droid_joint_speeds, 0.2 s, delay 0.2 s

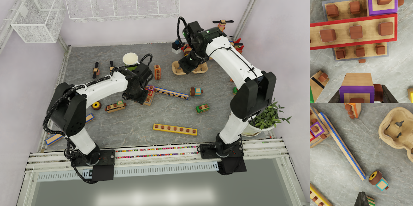R joints 22 99 97 -72 -5 -15, 345 -151 205, 22 19 -96, 61 -79 -2, 0. L joints -42 98 70 -51 -3 -16, 265 77 89, 17 -8 -98, -43 -90 0, 42. Camera -163 7 844, 47 -1 -88, -6 -100 -2

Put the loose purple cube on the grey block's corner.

[0.00, 0.00, 0.00, 0.00, 0.00, 0.00, 1.00, -0.13, 0.13, 0.08, 0.06, -0.05, -0.18, 1.00]
